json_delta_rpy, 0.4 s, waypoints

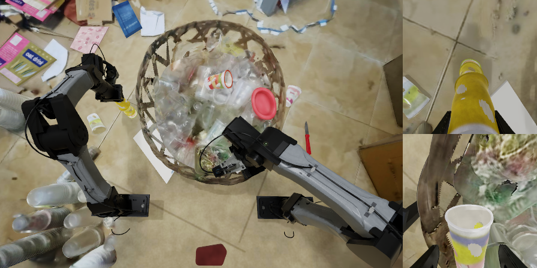R 158 -130 313, -3 4 -100, 90 43 -1, 63. L 448 387 175, 12 -1 -99, 0 -100 1, 42. Camera 82 2 964, 25 1 -97, 1 -100 -1

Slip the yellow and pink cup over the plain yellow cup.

{"left": {"position": {"x": -12.0, "y": -2.2, "z": -19.0}, "rotation": {"roll": -0.4, "pitch": 1.2, "yaw": 0.0}, "grip": 0.44}}
